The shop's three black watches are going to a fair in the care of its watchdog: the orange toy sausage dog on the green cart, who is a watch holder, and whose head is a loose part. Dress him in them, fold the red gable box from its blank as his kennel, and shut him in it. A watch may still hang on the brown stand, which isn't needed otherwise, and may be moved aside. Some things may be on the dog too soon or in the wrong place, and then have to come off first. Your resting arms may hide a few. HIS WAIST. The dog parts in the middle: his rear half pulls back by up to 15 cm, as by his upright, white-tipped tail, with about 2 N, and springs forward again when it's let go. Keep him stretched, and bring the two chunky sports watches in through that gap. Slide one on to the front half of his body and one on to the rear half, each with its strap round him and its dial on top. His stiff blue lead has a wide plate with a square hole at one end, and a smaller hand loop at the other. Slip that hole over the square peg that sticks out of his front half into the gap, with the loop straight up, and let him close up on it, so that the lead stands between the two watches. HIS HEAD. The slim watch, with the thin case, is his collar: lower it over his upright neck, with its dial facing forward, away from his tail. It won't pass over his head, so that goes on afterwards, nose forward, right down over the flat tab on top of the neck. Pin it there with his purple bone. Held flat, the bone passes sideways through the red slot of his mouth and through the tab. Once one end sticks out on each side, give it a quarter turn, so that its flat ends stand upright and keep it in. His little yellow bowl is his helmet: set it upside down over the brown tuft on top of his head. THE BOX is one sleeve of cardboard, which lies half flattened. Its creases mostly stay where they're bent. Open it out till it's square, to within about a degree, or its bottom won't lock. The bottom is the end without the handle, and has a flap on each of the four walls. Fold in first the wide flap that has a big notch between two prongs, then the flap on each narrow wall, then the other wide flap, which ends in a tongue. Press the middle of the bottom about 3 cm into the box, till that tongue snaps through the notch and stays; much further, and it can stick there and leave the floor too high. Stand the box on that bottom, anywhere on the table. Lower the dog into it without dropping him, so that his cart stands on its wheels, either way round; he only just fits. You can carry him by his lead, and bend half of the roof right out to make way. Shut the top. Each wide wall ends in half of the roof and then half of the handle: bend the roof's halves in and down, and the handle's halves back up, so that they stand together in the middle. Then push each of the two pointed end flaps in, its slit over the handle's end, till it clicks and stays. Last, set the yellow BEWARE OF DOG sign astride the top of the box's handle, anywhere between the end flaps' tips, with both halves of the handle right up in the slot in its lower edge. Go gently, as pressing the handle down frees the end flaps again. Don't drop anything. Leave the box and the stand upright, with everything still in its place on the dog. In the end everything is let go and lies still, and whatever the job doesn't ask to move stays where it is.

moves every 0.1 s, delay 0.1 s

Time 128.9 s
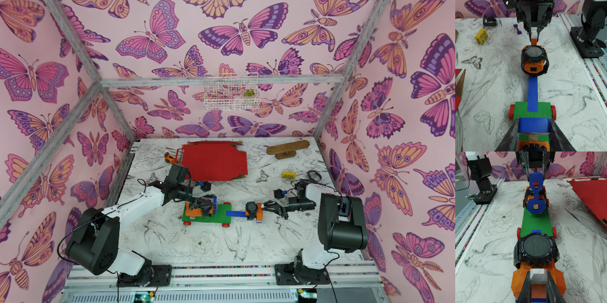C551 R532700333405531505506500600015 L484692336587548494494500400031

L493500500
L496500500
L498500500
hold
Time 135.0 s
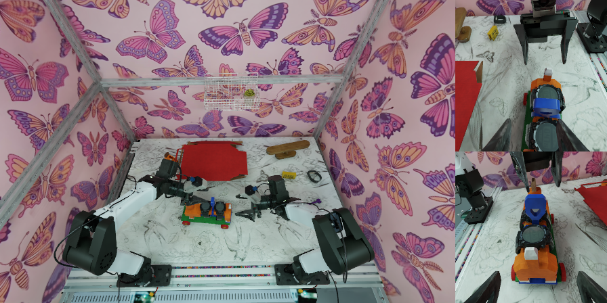C551 R509697336405531507510507599079 L473687342586551502500504400048

R559509540507520487500 L458473519489486499500
R566513544506523483500 L455479530486481498500
R572516545505525480500 L454495540484477498500
R576518545503525477500 L455511546482476497500
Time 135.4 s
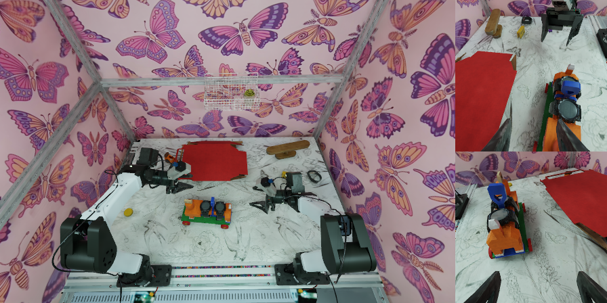C551 R528698348412539528533505594079 L458676356584550520521504402048

R580521541499524476500 L455525548481475496500
R583523538496524475500 L453528552483474496500
R585522534494523475500 L449528554486474497500
R587522530492522475500 L447527554489473497500
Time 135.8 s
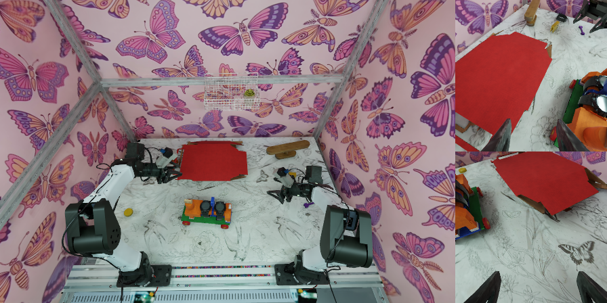C551 R552701361430553547556502583079 L442683373578552534546489412048

R589522527490521475500 L444530552490473496500
R591522524489521475500 L443534549490473495500
R591522521488520475500 L444540547491474494500
R592523519486520476500 L445546545492475494500
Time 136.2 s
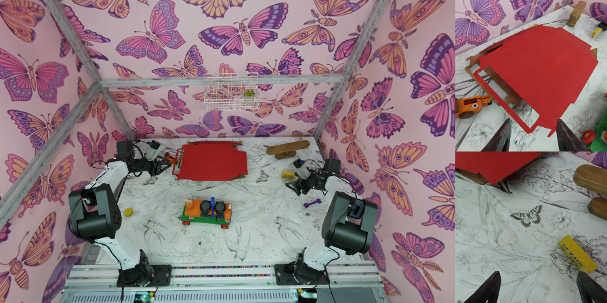C551 R577704371451568554574499568079 L423692389568553551568482429048

R588522517486519477500 L454551539494477494500
R585522514486518479500 L461553535495479494500
R573521509487516481500 L473548528497483495500
R565519507489514483500 L480547521497485495500
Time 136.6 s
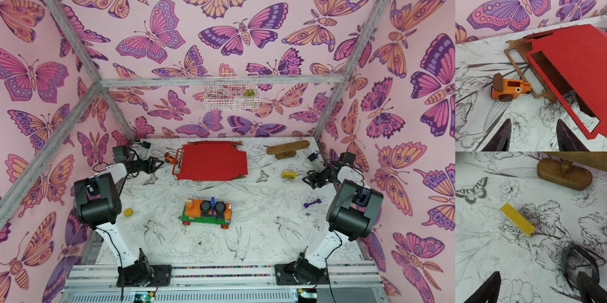C551 R600709378471580553584495554079 L410707401558552563580476446048

R551517503490511485500 L486540513497489495500
R542514501492509487500 L490535509497491496500
R531510499494507489500 L493525503497494497500
R524508498496505491500 L497519499496496497500
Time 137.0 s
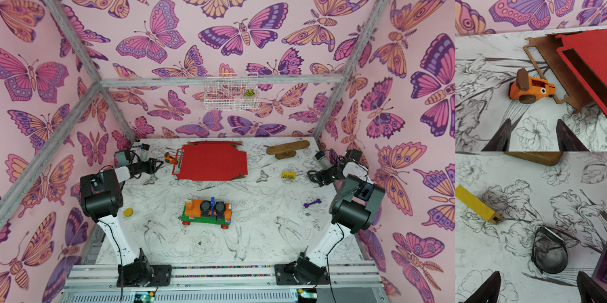C551 R610712379480585549587493548079 L406714406553550568584475453048

R519506497497503492500 L499517496496497497500
R518505498497503492500 L500518494495498497500
R518505498498503492500 L500519493494498498500
R518505499498502492500 L501520492494499498500
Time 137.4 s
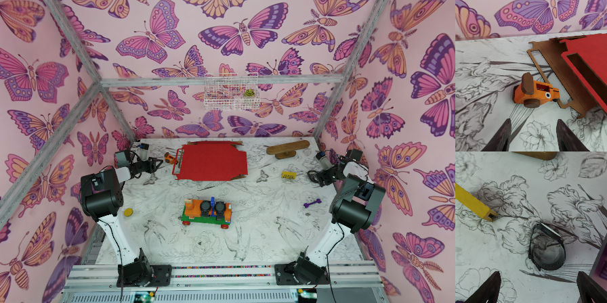C551 R610712379481586548588493547079 L406713407553549570585475453048

R518505499498502492500 L501520492494499498500
R518505499498502492500 L501520491494499497500
R518505499498502492500 L501520491494499497500
R517505499498502492500 L501520491494499497500
R517505499498502492500 L502520491494499497500
R516505499499502493500 L502520491494499497500
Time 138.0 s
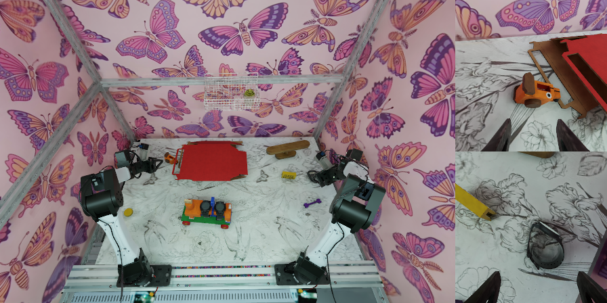C551 R611712379482586547588492547079 L406714406552549570585475454048

R514504500499501494500 L502518493494499498500
R513504500499501494500 L501515495495499498500
R513503501499501494500 L501513495496500499500
R512503501499501494500 L501513495496500499500
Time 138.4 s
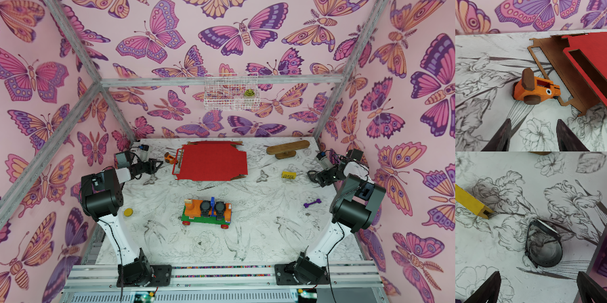C551 R612712379483586547588492546079 L406715406553549569585474454048

R512503501500501494500 L501513495496500499500
R511503500499501494500 L501513495496499498500
R511504500499501494500 L501513495496500498500
R511504500499501494500 L501513495496500499500
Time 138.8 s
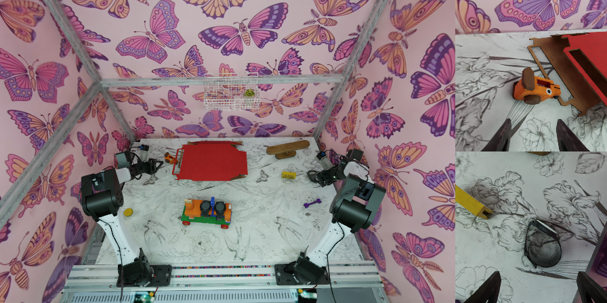C551 R612712379483586547588492546079 L406715406553550569585473454048

R511504500499501494500 L501510496496500499500
R511504500499501494500 L501509496497500499500
R511503500499501494500 L501509496497500499500
R511503500500501494500 L501508496497500499500
R511503500500501494500 L501508496497500499500
R510510504500497496500 L501509496497500499500
R509518508501494498500 L501509496497500499500
R508523511502492499500 L501509496497500499500
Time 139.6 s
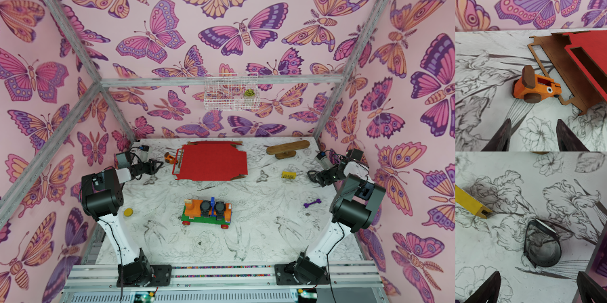C551 R612714380482587547588492547079 L406716405553550569585473455048

R506523512503492499500 L501509496497500499500
R506514510503493498500 L501508496497500499500
R506508512504495496500 L501508496497500499500
R506506512504496495500 L501506497
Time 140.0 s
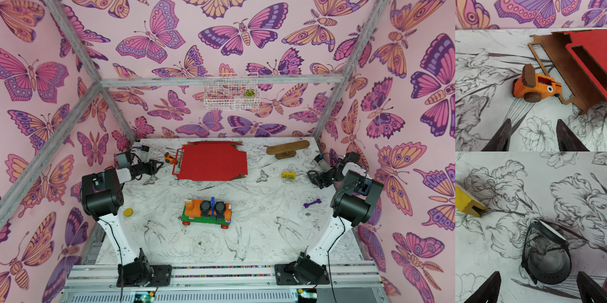C551 R612720381477586545586496552079 L406717405553550568585472455048

R505508511504497496500 L501505497
R505509509503497496500 L501505497
R505509509502498496500 L501504497
R504509509502498495500 L500505497
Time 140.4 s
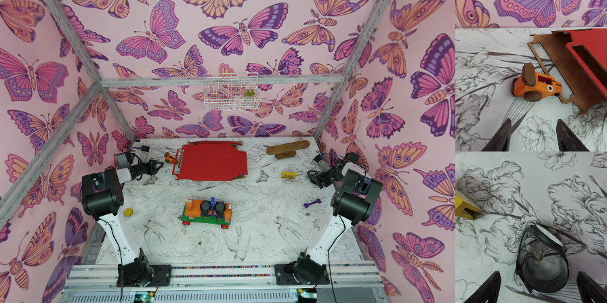C551 R612723382476586546585495552079 L406717405553550568585472455048

R503509510502498495500 L501504497
R503509509502498495500 L501505497
R504507507502498496500 L501504497
R505505505501499496500 L501504497
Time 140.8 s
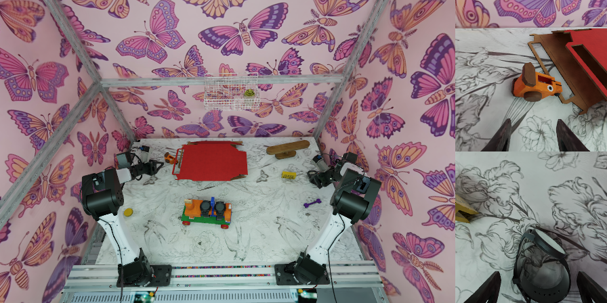C551 R612724384476585547585495553079 L406717405553550568585472455048

R505504504501499496500 L501504497
R505504504501499496500 L501504497
R505503504501499496500 L501504497
R505503504501499496500 L500504497
R505503504501499496500 L500504498
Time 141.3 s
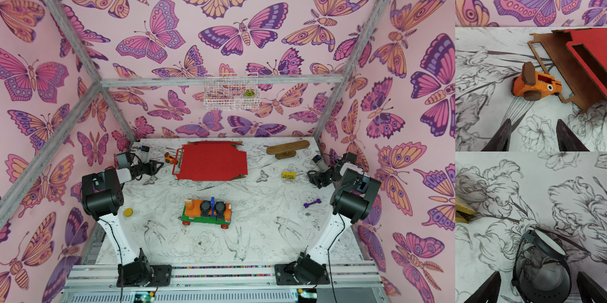C551 R612724384476585547585495553079 L406717405553551568585471455048

R505503504501499496500 L500502499
R505503504501499496500
R505503504501499496500
R504503503501499496500
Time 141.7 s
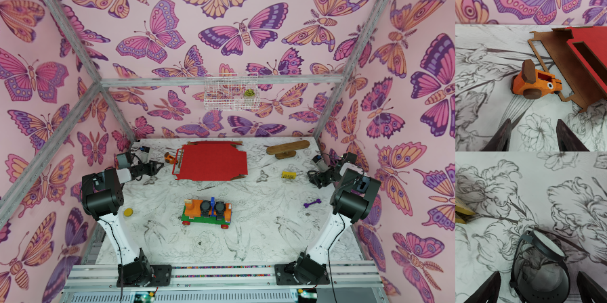C551 R612725385477585547585494553079 L406718405553551567585471455048

R503502502500499497500
R503501501
R503502499
R502502499
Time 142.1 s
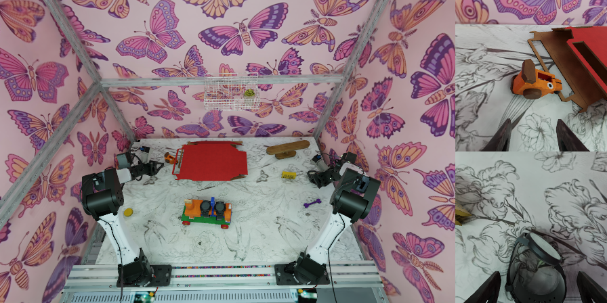C551 R613725386477585548584492553079 L406718404553551567585471455048

R502502498
R502502498
R502502498
R502502498
R502502498
R501502498
R501501499
hold
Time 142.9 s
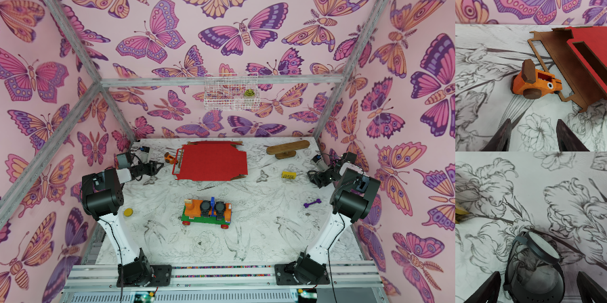C551 R613725385479585547584491554079 L406718404553551567585471456048

hold
hold
R499501499500500500460
R499501499500500500460
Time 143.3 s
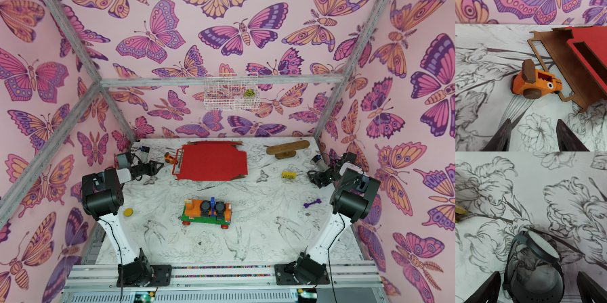C551 R613725385479586547584491554060 L406718404553551567585471455048

R500501499500500500460
R499500499500500500460
R499501499500500500460
R499501499500500500460
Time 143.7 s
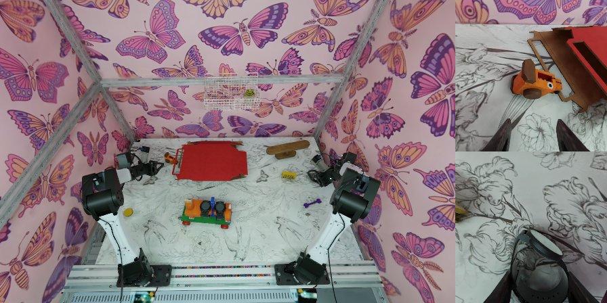C551 R613725385479586547584491554055 L406718404553551567585471455048

R499492499
R499483499
R497472499
R495462500
R481455501501497498490
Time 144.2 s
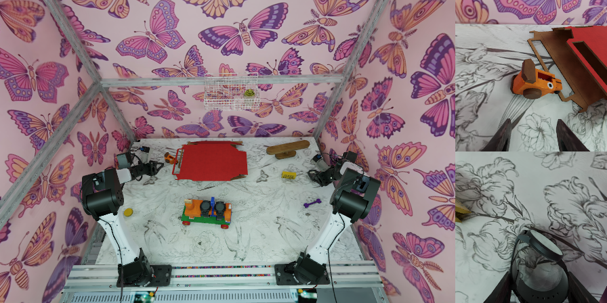C551 R613723385478586545584493554055 L406718404553551567585471455048

R468449500501495497490
R447444500501491496490
R434443499500489496490
R426446494499488495490
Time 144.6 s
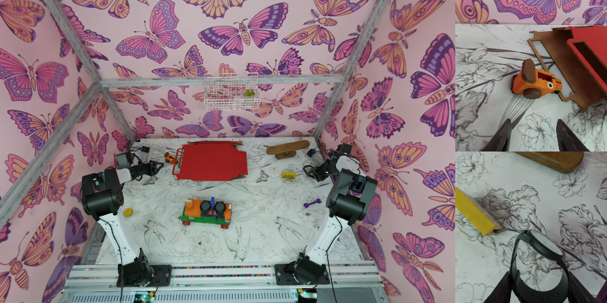C551 R599711387477587542577490563055 L406718404553551567585471455048

R424450489498488495490
R426453483498488494490
R428455479499489494490
R429457476500488494490
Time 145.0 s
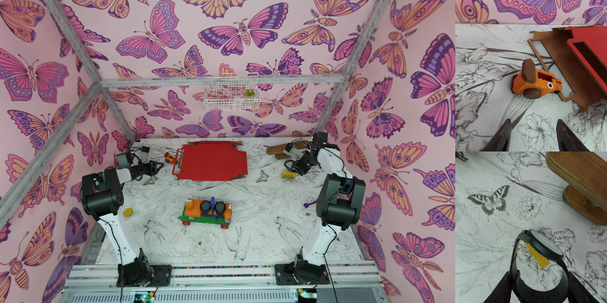C551 R571699384474590535562488577055 L406718404553551567585471455048

R429458474500488493490
R429460472501487493490
R430462471502487493490
R431465468503487493490
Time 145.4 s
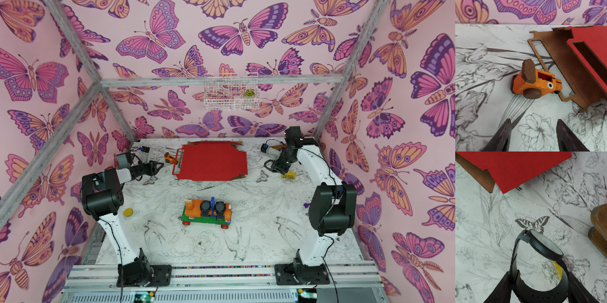C551 R544690377474592529544484589055 L406718404553551567585471455048

R432467468504487492490
R432469468505487493490
R432472469506487493490
R433477469506487494490
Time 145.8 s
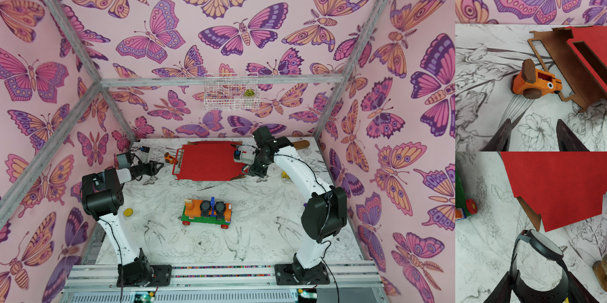C551 R518682367475593527521478595055 L406718404553551567585471455048

R433484471506487494490
R432494471505488494490
R432500471505489494490
R433503469506490495490
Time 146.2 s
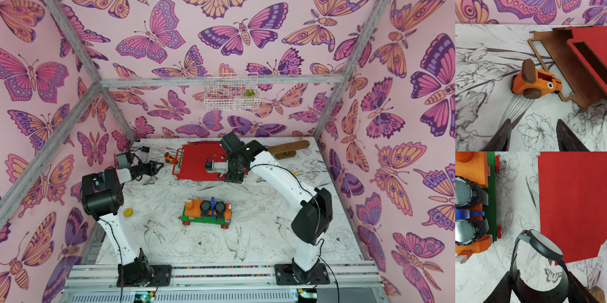C551 R492679356474593527499471596055 L406718404553551567585471455048

R433503469507490497490
R438505470507492498490
R441507471507493499490
R451507476506495500490
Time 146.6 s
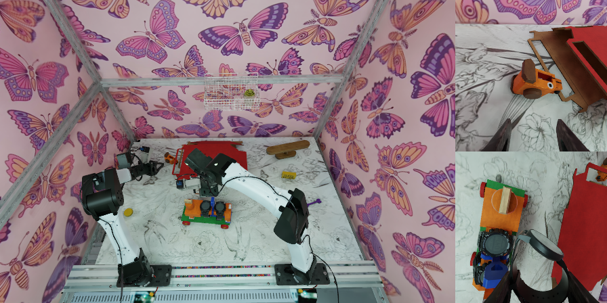C551 R468682343473592528482467592055 L406718404553551567585471455048

R459505481505496501490
R473504490505499502490
R482504497504501502490
R492501503503503503490
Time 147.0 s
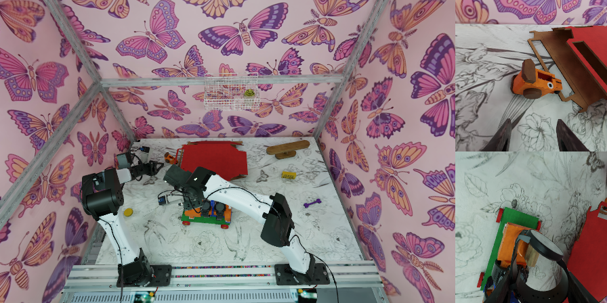C551 R457686336473592528474465590055 L406718404553551567585471455048

R495499506502504503490
R496497505502504503490
R497498505502503502490
R497498504502503502490
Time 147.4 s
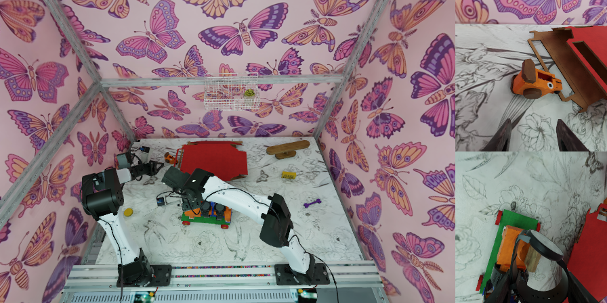C551 R457686336473592529475464590055 L406718404553551567585471455048

R497497504501503503490
R497497504501503503490
R497496503501503503490
R497496504501503503490
R497496504502503503490
R497496504502502503490
R497496504501502503490
R497497503501502503490
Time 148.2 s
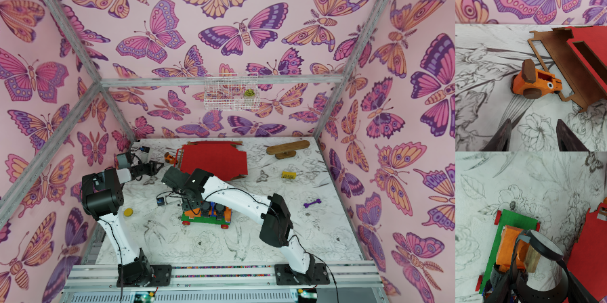C551 R456687337473592529475464590055 L406718404553551567585471455048

R498497503501502502490
R498497504501503502490
R498497504501503502490
R498496503501502502490
R498496503501502503490
R498495503502502503490
R498495504502503503490
R499496503502503502490
R499496503501502502490
R499496503501502503490
R498496502501502503490
R499496503501502502490
R499495503502500504490
R499494503505495508490
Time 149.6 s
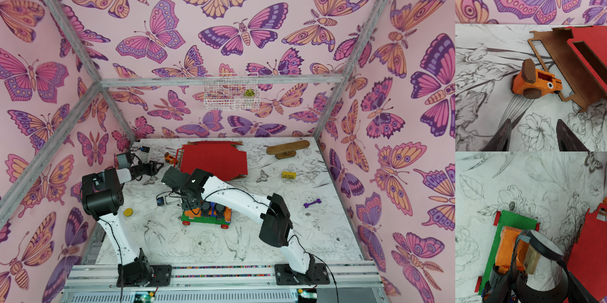C551 R456687337473591530475463590055 L406718404553551567585471455048

R500492503507491511490
R500484503508490513490
R494471504508492514490
R494471506506496512490
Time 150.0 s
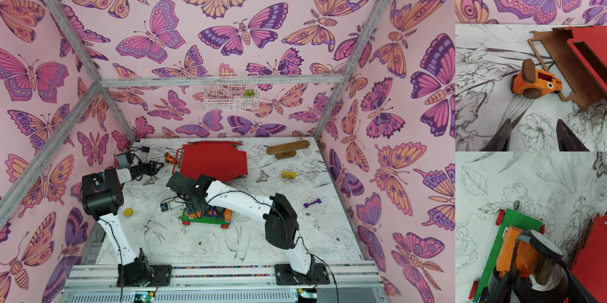C551 R457691336467590530468460586055 L406718404553551567585471455048

R494476506504498510490
R498482505503500507490
R500484504502500506490
R501484503502501506490
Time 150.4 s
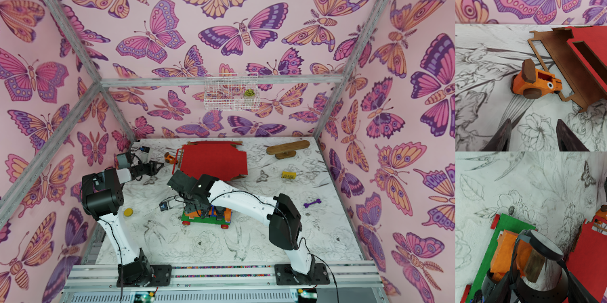C551 R456689336464588531468457584055 L406718404553551567585471455048

R501484503502501506490
R501484503502501506490
R501483503502501506490
R501483503502501506490
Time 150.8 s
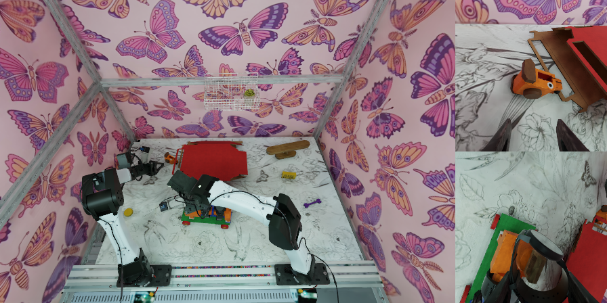C551 R456689336464588531468457584055 L406718404553551567585471455048

R501483503502501506490
R501483503502501506490
R501483503502501505490
R502483503502501505490
R501484503501501505490
R501486503501501505490
R501487503501500504490
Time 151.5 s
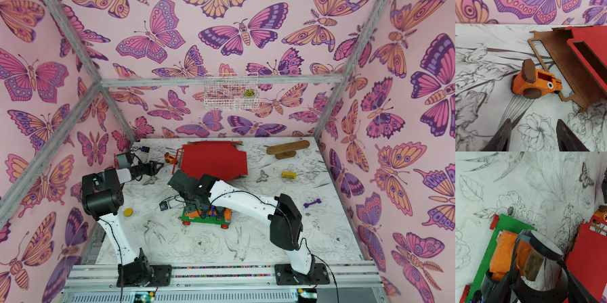C551 R456688336463587531468456584054 L406718404553551567585471455048

R501487502501500504490
R501487502501500504490
R501487502501501504490
R501487502501501504490
R501487502501501504490
R501487502501501504490
R501487502501501504490
R501488502501501504490
R500491501501500503490
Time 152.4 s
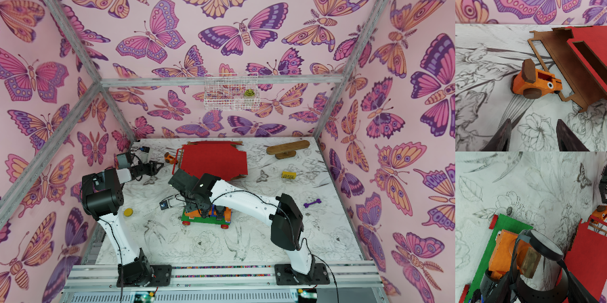C551 R456687337462587532469456584054 L406718404553551567585471455048

R500493501501500503490
R500493502
R500493501
R500493501
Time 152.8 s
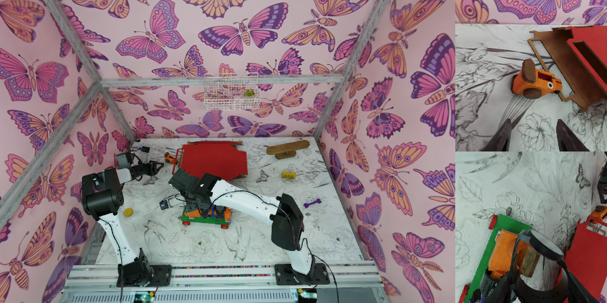C551 R456687337461587532469455584054 L406718404553551567585471455048

R500493501
R501493502501501503490
R501493503502501504490
R502492503502501504490
R501492503502501504490
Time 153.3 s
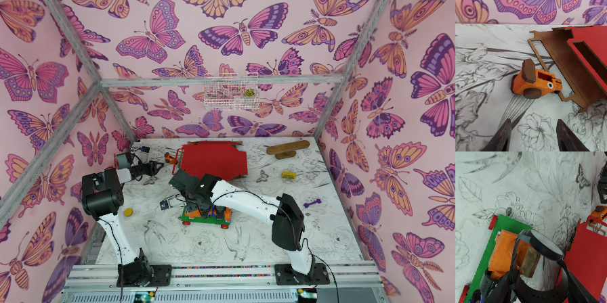C551 R456687337461586532469455584054 L406718404553551567585471455048

R500491503502501504490
R500492503502501503490
R500492503501501503490
R500493503
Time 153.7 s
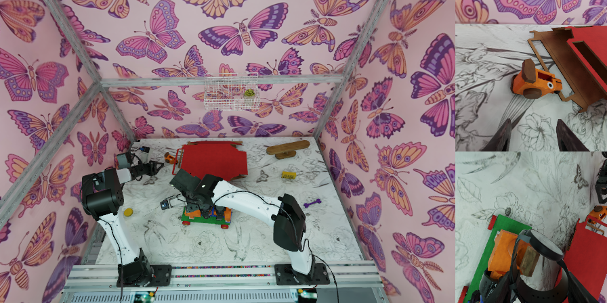C551 R456687337460586533470454584054 L406718404553551567585471455048

R500493502
R500493502
R500493502
R500493502
R500493502
R500493502
R501495501
R501495501
R500495501
R500495501
R500495501
R500495501
R500495501
R500495501
R500495501
R500495501
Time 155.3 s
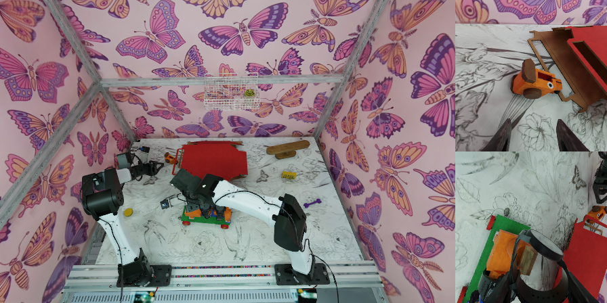C551 R456686337459585533471453583054 L406718404553551567585471455048

R500497501
hold
hold
hold
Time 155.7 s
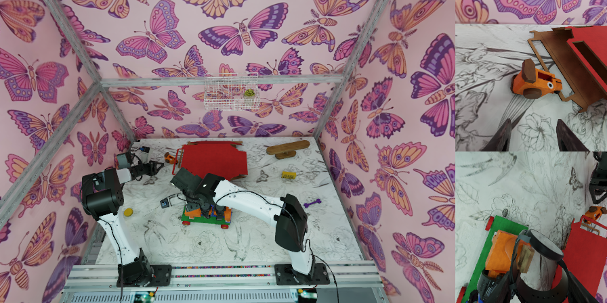C551 R456685337458584534471453583054 L406718404553551567585471455048

hold
R500506501496500500490
R500510501493500500490
R500517501488500500490
R499523499485500500490
R497529497482499499490
